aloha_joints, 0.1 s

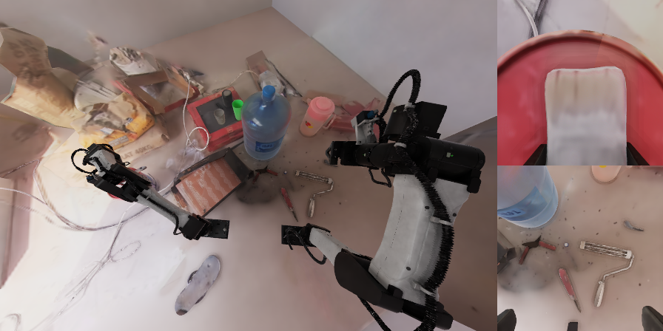R joints -12 77 98 -83 -7 -12, 279 -269 513, 48 2 -87, 3 -100 -1, 94. L joints 60 155 138 -64 -29 -71, 201 743 199, -35 36 -86, 73 68 -1, 59. Camera 49 15 936, 36 5 -93, 8 -100 -3
[1.048, 2.710, 2.407, -1.111, -0.506, -1.232, 0.63, -0.211, 1.340, 1.710, -1.448, -0.123, -0.207, 1.00]

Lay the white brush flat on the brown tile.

[1.000, 2.497, 2.211, -1.121, -0.507, -1.207, 0.19, -0.211, 1.340, 1.710, -1.448, -0.123, -0.207, 1.00]
